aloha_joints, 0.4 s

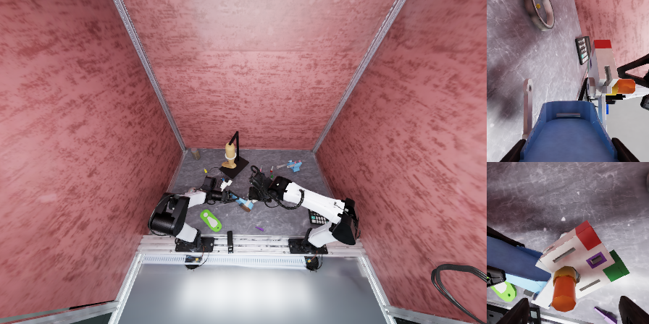R joints 56 87 75 -55 4 56, 211 -21 170, 28 27 -92, 3 -96 -27, 73. L joints -13 87 31 0 70 -20, 225 93 108, -2 -96 -29, -27 -27 92, 68. Camera -130 52 873, 64 0 -77, 1 -100 1
[-0.225, 1.518, 0.543, -0.007, 1.217, -0.353, 0.72, 0.971, 1.526, 1.312, -0.959, 0.070, 0.971, 0.78]

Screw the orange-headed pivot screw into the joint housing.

[-0.225, 1.518, 0.543, -0.007, 1.217, -0.353, 0.29, 0.957, 1.291, 1.054, -0.674, 0.128, 0.608, 0.87]
